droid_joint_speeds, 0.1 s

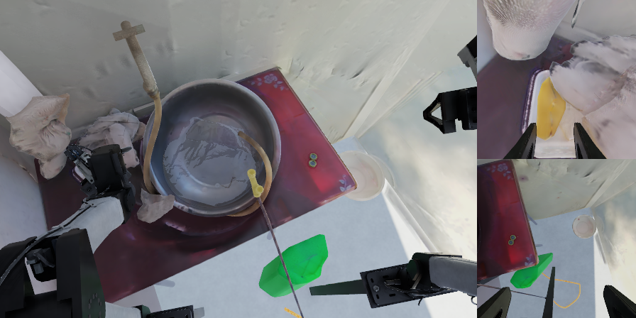R joints -12 77 98 -83 -6 -11, 279 -350 305, 49 1 -87, 1 -100 0, 92. L joints 2 97 40 11 -31 -28, 387 408 52, 58 54 -61, 68 -74 0, 39. Camera 36 98 771, 42 -7 -91, -17 -98 0

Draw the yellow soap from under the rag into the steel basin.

[0.00, 0.00, 0.00, 0.00, 0.00, 0.00, 0.00, -0.01, 0.00, 0.01, -0.01, -0.01, -0.01, 0.58]
